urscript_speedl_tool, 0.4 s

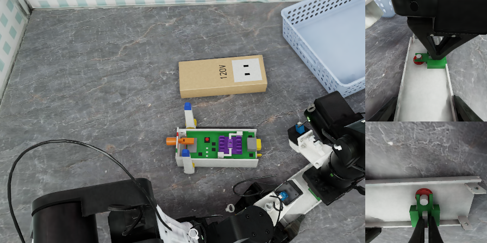R 218 686 208, -1 100 2, 85 -1 53, 5. L 140 698 177, 73 48 49, 56 0 -83, 72. Camera 713, -8 88 47, 100 9 0

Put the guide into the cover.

speedl(in_tool([0.000, 0.002, 0.000, 0.00, 0.00, -0.01]), a=5) # right
rq_move(255) # right
speedl(in_tool([0.002, -0.012, 0.001, 0.05, 0.00, 0.00]), a=5) # left
rq_move(86) # left
